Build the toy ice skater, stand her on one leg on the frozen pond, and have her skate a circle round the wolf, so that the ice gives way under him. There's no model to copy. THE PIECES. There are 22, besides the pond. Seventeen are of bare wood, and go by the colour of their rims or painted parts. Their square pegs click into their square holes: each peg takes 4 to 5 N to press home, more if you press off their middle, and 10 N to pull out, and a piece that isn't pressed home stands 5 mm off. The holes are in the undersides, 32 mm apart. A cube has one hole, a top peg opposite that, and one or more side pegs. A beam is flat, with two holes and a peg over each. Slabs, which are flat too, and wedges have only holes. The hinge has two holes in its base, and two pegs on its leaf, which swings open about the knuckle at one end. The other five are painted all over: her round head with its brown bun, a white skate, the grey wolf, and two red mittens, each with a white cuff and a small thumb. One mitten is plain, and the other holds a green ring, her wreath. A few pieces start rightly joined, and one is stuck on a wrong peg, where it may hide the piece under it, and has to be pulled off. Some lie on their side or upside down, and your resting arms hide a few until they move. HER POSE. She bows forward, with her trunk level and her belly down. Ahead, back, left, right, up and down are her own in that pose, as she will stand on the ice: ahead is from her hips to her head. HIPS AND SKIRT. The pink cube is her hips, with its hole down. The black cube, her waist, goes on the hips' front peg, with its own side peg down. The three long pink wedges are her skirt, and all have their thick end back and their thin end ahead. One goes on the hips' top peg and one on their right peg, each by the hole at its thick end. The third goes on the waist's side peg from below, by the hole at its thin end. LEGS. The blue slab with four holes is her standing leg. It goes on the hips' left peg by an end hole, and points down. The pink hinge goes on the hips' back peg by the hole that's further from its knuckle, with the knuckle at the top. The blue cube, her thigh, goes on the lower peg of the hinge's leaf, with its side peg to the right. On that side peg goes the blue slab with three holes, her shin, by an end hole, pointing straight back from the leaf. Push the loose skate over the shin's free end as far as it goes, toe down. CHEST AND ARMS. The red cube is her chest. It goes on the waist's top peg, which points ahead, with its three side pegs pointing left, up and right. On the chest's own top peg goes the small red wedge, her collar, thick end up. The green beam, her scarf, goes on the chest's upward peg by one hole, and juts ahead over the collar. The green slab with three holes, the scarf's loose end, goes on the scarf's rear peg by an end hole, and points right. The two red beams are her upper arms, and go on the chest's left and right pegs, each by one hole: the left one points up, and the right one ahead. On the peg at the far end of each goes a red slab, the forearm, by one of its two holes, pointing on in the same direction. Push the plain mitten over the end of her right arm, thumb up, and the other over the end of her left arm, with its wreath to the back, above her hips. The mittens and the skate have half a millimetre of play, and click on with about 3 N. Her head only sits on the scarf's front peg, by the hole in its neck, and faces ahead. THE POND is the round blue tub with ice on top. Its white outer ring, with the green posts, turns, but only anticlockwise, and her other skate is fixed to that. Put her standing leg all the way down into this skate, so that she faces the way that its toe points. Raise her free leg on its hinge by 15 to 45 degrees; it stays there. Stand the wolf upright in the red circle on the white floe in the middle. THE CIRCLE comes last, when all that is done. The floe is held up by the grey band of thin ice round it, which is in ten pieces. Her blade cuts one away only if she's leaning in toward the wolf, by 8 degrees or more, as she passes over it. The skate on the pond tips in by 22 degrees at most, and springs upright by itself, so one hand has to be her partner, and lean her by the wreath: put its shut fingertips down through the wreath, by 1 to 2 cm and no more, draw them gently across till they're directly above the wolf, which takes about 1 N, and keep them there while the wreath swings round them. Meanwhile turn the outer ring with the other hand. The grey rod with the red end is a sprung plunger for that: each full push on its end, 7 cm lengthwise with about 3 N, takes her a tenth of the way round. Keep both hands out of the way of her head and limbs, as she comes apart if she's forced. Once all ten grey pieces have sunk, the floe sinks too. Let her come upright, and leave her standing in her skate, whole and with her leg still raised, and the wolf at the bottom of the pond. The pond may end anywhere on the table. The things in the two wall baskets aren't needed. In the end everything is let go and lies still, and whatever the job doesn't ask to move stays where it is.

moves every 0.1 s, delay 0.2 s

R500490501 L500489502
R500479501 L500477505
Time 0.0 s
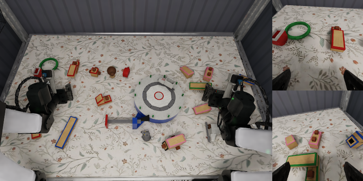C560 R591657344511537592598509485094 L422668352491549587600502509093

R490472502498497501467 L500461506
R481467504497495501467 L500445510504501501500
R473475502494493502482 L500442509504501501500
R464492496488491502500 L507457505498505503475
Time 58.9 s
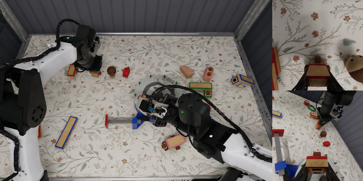C560 R512634318430537561538447575031 L459666374507593537597501478031

L496520486488500503490
L498510495491500501490
L499500502494500499490
L500501501495500499490
L502502500497500499490
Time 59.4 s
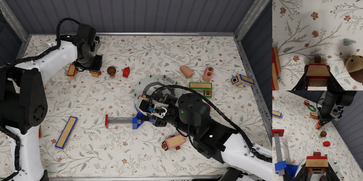C560 R512634318430537561538447575031 L459666374507594534597501478031

L501502499
L501502499
hold
hold
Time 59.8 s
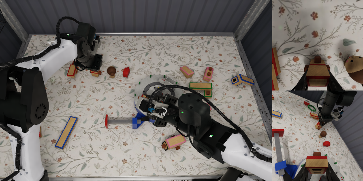C560 R512634318430537561538447575031 L460666374508594533597499478031

L501502499
hold
hold
hold
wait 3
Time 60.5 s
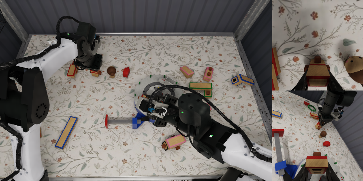C560 R512634318430537561538447575031 L460666374508594532597499478031

R500501501496501501490 L500490500
R499502501492502503490 L500478501
R499503501488503504490 L498464497
R498503501485503506490 L495451492
R497501501485502506490 L492445490
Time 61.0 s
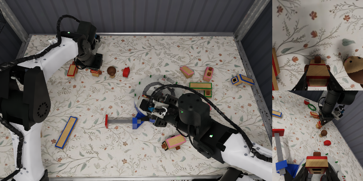C560 R513636318431539561540451577031 L460665374509595530597498477031

R496500501488501505490 L492449491503500501490
R495500500489501505490 L489448489505500501490
R495500500490501505490 L487447488507500501490
R496500501490501504490 L486447488508499501490
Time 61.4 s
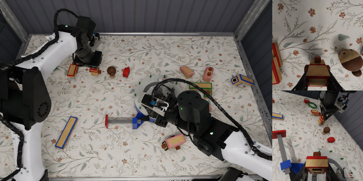C560 R513637318431542559545462581031 L460660372509597525597497477031

R496498501491501504490 L486451488508499501490
R496497501493501503490 L487459488506500501490
R495497501494500503490 L488467488505500501490
R496498501494500503490 L488469489505500502490
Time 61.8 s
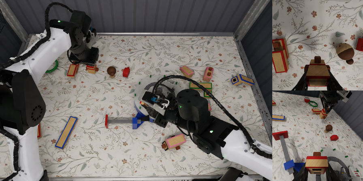C560 R513637318431545557548470582031 L458652369510596527597497477031

R495498501494500503490 L488468489505500502490
R496497501495500503490 L489465490506500502490
R495497501496500502490 L489465491507500502490
R496496502497499502490 L490468492507500501490
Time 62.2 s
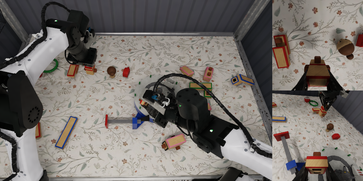C560 R513638318431546555549474583031 L457651367510596526597497477031

R496496502 L491471493506500501490
R495495502 L491472495506499501490
R495496501 L492473496506499502490
R495496501 L492473496506499502490
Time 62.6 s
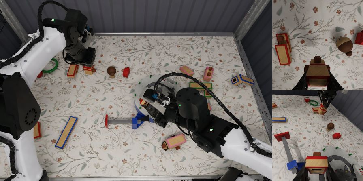C560 R513638318431546555550476583031 L456650366510596526597496477031

R495496501 L492473497506499502490
R495496501 L492473497507499502490
R495496501 L492473497507499502490
R496496501 L492473497507499502490
R498497500 L492472498507499502490
L492472498507499502490
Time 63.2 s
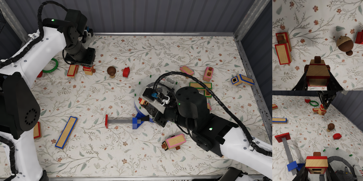C560 R512637318430546554550477584031 L456650366510596526597496477031

L492472498507499502490
L492472498507499502490
L492472498507499502490
L493474498506500501490
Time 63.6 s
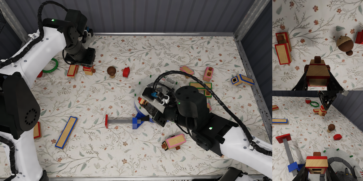C560 R512637318429546554549477584031 L456650366510596526597496477031

L494480498505500501490
L495490499503500502490
L496498499
L497500499
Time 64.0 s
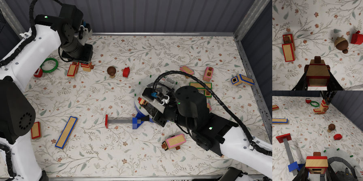C560 R512637318429546554549477584031 L456643366511594531597497477031

L498499500
L498499500
L498499500
L498499500
L498499500
L498499500
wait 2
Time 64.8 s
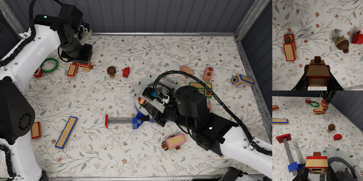C560 R512637318429546554549477584031 L455643366509595531597498477031

hold
hold
R500502500493502502490 L497492493
R500504500485504505490 L493486486
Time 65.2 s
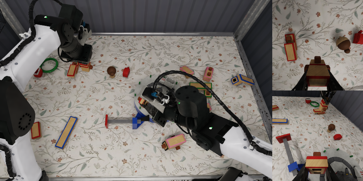C560 R512637318429546554549477584031 L455644366508595531597499477031

R500506500479506507490 L494487487
R500509498475507508490 L495490493
R501512495473507507490 L498497498
R501513494472508507490 L499504499
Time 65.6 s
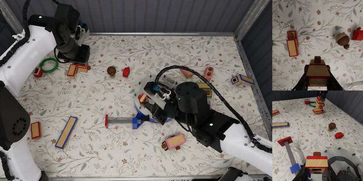C560 R512637319429549551555493583031 L453639362509594533597499477031

R501512493472508507490 L499505499
R501512493472508507490 L499505500
R502512492472509507490 L499505500
R502511492472509507490 L499504500
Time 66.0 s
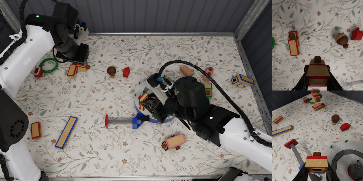C560 R512638319429555544561518577031 L453639362509594533597499477031

R502510492472509506490 L499504500
R502509492471509506490 L499504500
R502509492471509506490 L499504500
R503509490471509505490 L499504500
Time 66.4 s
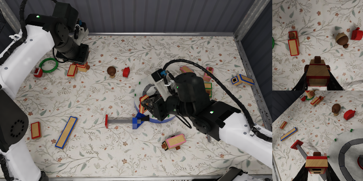C560 R513639318428559537566541563031 L453639362509594533597499477031

R503510489471509505490 L499504500
R503509489472510505490 L500504500
R503508489472510505490 L500504500
R503507489472510504490 L501504500
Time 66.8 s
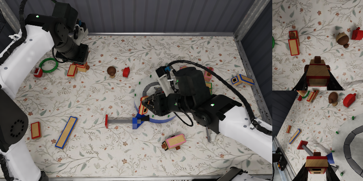C560 R514639317428562530568559543031 L453639362508594533597499477031

R502506490471510504490 L501504500
R502506490471510504490 L501504500
R503506489471510504490 L501504500
R504506488471510503490 L501503501
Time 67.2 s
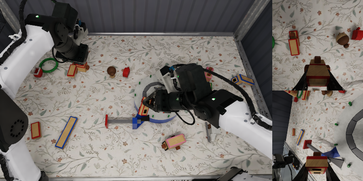C560 R514639316427564523568571519031 L453639362508594533597499477031

R503505487471510503490 L501504500
R503504487471510503490 L501503500
R503504487471511503490 L501503501
R504504487471511503490 L501503501
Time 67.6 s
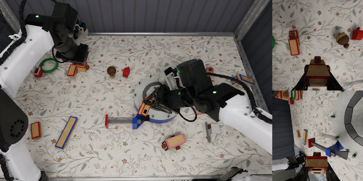C560 R515638315426565516565576493031 L453639362508594533597499477031

R503503487470511502490 L501503501
R503503488470510502490 L501503501
R503502488470510502490 L501503501
R504502487470510502490 L501503501
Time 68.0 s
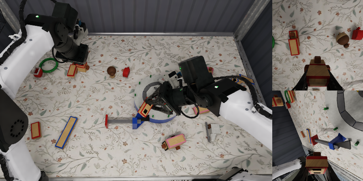C560 R516637314425565510559573467031 L453639362508594532597499477031

R504502485470511502490 L501503501
R503501485470511502490 L501503501
R503500486470511502490 L500503501
R503499487469511502490 L500503501
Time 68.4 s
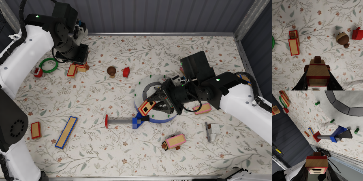C560 R517635313423564504551564443031 L453639362508594532597499477031

R503499488469510501490 L500503501
R503499487469510501490 L500503501
R503498486469510501490 L500503501
R504498485468510501490 L500503501
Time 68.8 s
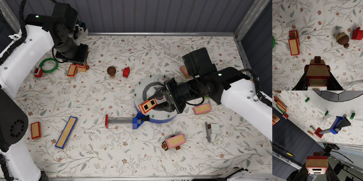C560 R518633313421562499540550423031 L453639362508594532597499477031

R503497486468510501490 L500503501
R503497487468510501490 L500503501
R502499486475507501490 L500503501
R502499486475507501490 L500503501
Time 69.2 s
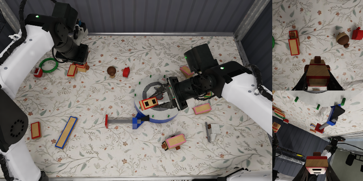C560 R518630313420559494529530409030 L453639362508594532597499477031

R502498487474507501490
R502497488475507501490
R502498489477506500490
R501501488482503500490
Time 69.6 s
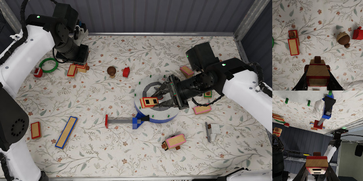C560 R519628312418556491521514403030 L452640362508595532597499477031

R501503488487501500490
R501505489490500500490
R501505490491499500490
R501505490492499500490
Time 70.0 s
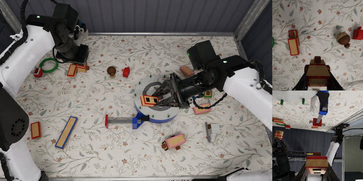C560 R519627312417555489517506402030 L452640362508595532597499477031

R501505490492498500490
R501505490493498500490
R501505490493498500490
R501505490493499500490
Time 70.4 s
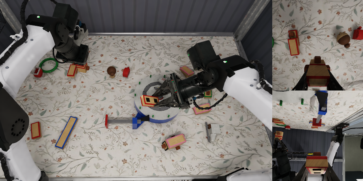C560 R519627312418555489517505402031 L452640362508595532597499477031

R501505491493499500490
R501505491494498500490
R501505491494498500490
R501505490494498500490
R501505491494498500490
R501505491494499500490
R500505491494498500490
R500505491494498500490
R501505491494498500490
R501505491494499500490
R500505491494498500490
R500505491494498500490
R501505491494498500490
R501505491494498500490
R500505491494498500490
R500505491494498500490
R500505491494499500490 L505497500501503502490
R500505491494499500490 L509494500503506504490
R501505491494498500490 L517489499505512508490
R501505491494498501490 L523484498507516512490
R500505491494498501490 L528479497510520515490
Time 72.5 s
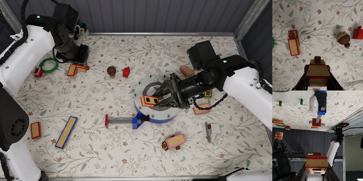C560 R519627311418555488516504401031 L453640362507595532596501474031

R500505491494498501490 L527474498511521516490
R500505491494498500490 L524469498513520517490
R500505491494498500490 L522464498514520517490
R500505491494498500490 L523460496515520517490
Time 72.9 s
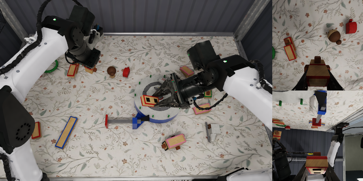C560 R519627312417555488516504401031 L464639360502593535587516453031

R500505491494498500490 L523456495516520517490
R500505491494498500490 L523453493517520517490
R500505492495498500490 L523451493517519516490
R500503493497498500490 L523451491517519516490
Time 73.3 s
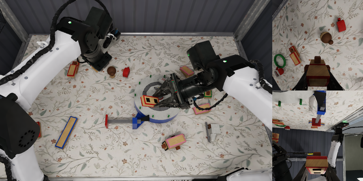C560 R519627311417555487517502401031 L473634358497590544570533437031

R500502495 L522451491518519516490
R500502496 L521451488518518517490
R500502496 L521450487518518517490
R500502496 L522450485518517517490
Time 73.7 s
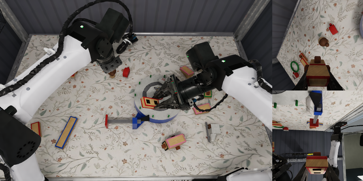C560 R519628310418555485517500401031 L482625354495583555548550428031

R500502497 L522449485518517517490
R500502497 L521446483519516516490
R500502497 L519443481520516516490
R500502497 L518441479520515516490
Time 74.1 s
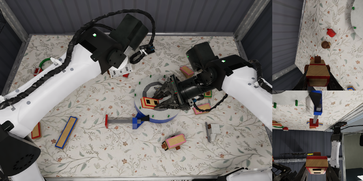C560 R519628310418555485517500402031 L492618349494576565522565427031

R500502497 L518440477521514515490
R500502497 L517440475521514515490
R500502497 L514441473521513516490
R500502498 L513440470521512516490
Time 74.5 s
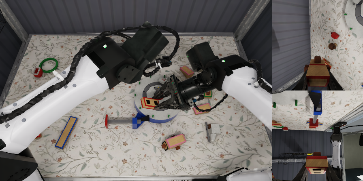C560 R519627310418555485518500402031 L501608341496565576496576435031

R500502498 L513439469521512515490
R500502498 L516450469521510514490
R501502499 L518461469521509513490
R501502499 L513470477518505510490
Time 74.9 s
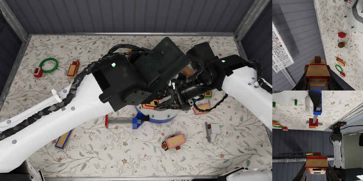C560 R519627310417554485518500402031 L510597330501553585470581450031

R501502499 L513488480515503508490
R500502499 L515498481514502507490
R500502499 L518508480513502506490
R500502499 L513501484512501503490
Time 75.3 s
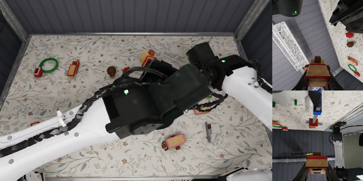C560 R519627310418554485518500402031 L518596323505542591456582464031

R500502499 L514501482512501502490
R500502499 L513505480512500502490
R500502499 L515512475513501503490
R501502499 L512508479511500502490
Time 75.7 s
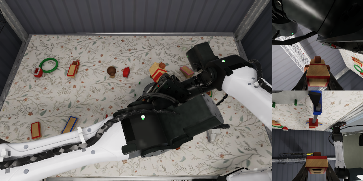C560 R519627310418554485518500402031 L524601316507535593448581473031

R501502499 L505510482510500501490
R501502499 L499509486509498500490
R500502499 L494515487508498501490
L495515486505500501490
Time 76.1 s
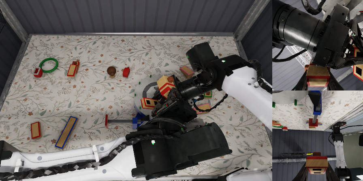C560 R519628309418555484518499402031 L528607309509527596444581482031

R499497500 L496513485503502501490
R499496502 L495513487
R499495503502501502490 L493514489
R499495503502501502490 L494511492
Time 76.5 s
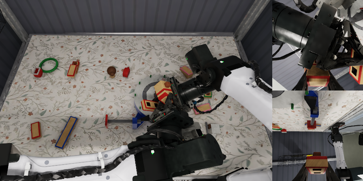C560 R520629309418555483518496402031 L526610307507522597444581486031

R499495502 L494505493
R499496502 L493502494500501496490
R499496501 L492503494500501497490
R499496501 L493501494500501497490
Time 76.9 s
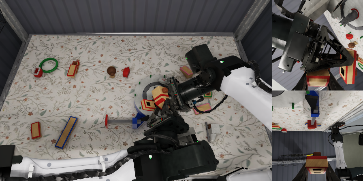C560 R519629309418555483518497402031 L525615306508523597441580486031

R499496501 L495498494500501496490
R499496501 L496496495500501496490
R499496501 L496496495500501496490
R500496501 L497496495500501496490
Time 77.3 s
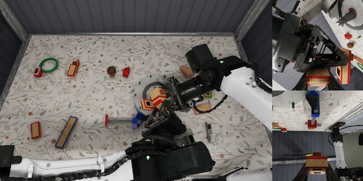C560 R519629309418555483518498402031 L524616306508523597441579486031

R500496501 L497496495500501496490
R500496501 L497496495500501496490
R500496500 L497496495500501496490
R500496500 L497496495500501497490
R500496500 L497496495500501497490
R500496500 L497496495500501497490
R500496500 L497496495500501497490
R500496500 L497495495500501497490
R500497500 L497495495500501497490
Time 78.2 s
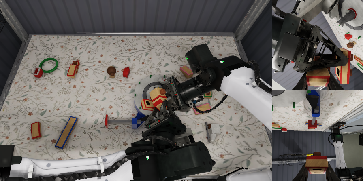C560 R519629309418555484518498402031 L524616306508523597441580486031

R500497500 L498495497501500497490
L497496498501500497490
L497497499
L497497499
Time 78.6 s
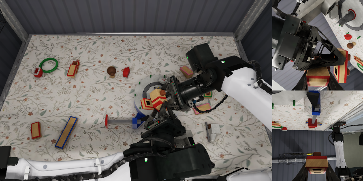C560 R519628309417554484518499402031 L524616305509523597442580487031

L498496499
L498496499
L498496499
L498496499
